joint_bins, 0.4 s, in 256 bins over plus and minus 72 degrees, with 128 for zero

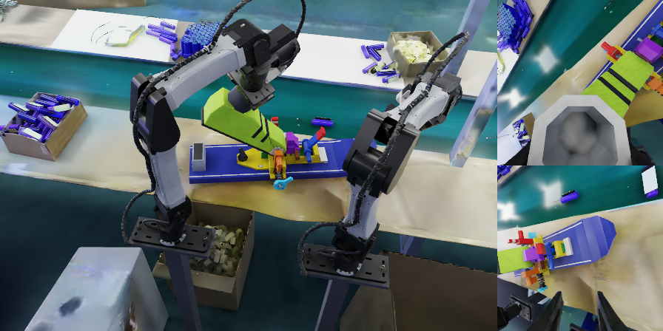R joints -29 82 72 -71 -35 -19, 281 -268 189, 40 43 -81, -2 -88 -48, 38. L joints -43 89 101 -87 -29 1, 273 74 272, 49 20 -85, -53 -70 -47, 67. Camera -579 -89 970, 66 12 -74, 19 -98 0

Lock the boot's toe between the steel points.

128 128 128 128 128 128 105 137 113 110 143 138 134 71
